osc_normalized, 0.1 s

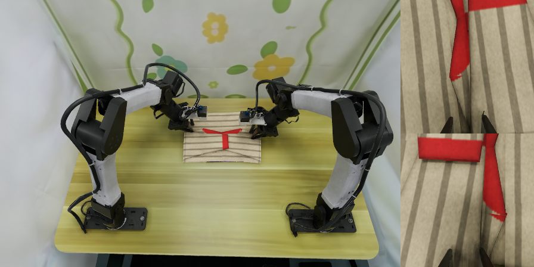R 308 -140 30, -6 50 -86, 100 7 -3, 22. L 329 94 44, -5 -51 -86, -99 11 -1, 23. Camera -165 33 837, 51 3 -86, 2 -100 -2

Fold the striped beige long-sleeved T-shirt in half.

[-0.001, 0.001, 0.002, 0.000, 0.000, 0.000, 0.55, 0.002, -0.001, 0.003, 0.000, 0.000, 0.000, 0.52]
